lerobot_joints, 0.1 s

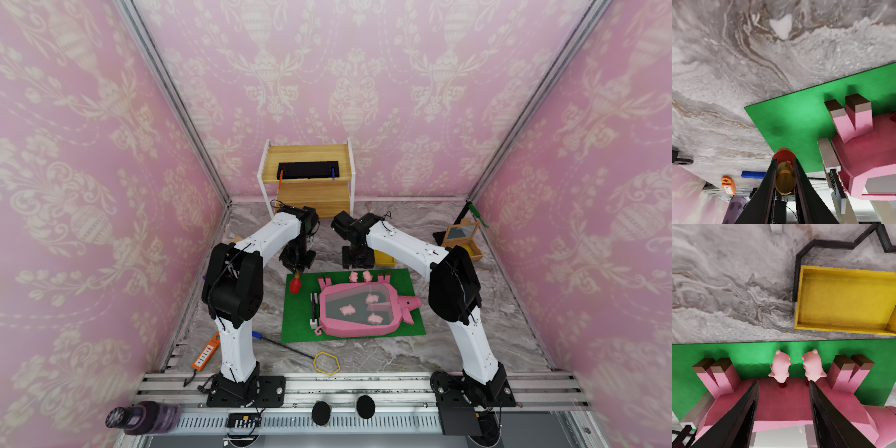R joints 43 129 113 -68 4 41, 348 -5 81, 10 1 -99, 2 -100 0, 53. L joints -20 115 92 -76 -1 -4, 322 191 88, -14 8 -99, -28 -96 -4, 18. Camera -51 64 797, 63 0 -77, 0 -100 0
{"right_j1.pos": 42.7, "right_j2.pos": 129.0, "right_j3.pos": 112.5, "right_j4.pos": -68.4, "right_j5.pos": 3.7, "right_j6.pos": 41.0, "right_grip.pos": 56, "left_j1.pos": -19.7, "left_j2.pos": 115.3, "left_j3.pos": 92.0, "left_j4.pos": -76.1, "left_j5.pos": -1.2, "left_j6.pos": -4.3, "left_grip.pos": 19}

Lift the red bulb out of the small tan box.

{"right_j1.pos": 43.0, "right_j2.pos": 130.6, "right_j3.pos": 114.4, "right_j4.pos": -72.3, "right_j5.pos": 2.3, "right_j6.pos": 40.4, "right_grip.pos": 57, "left_j1.pos": -20.0, "left_j2.pos": 116.2, "left_j3.pos": 94.3, "left_j4.pos": -77.2, "left_j5.pos": 0.7, "left_j6.pos": -4.7, "left_grip.pos": 16}
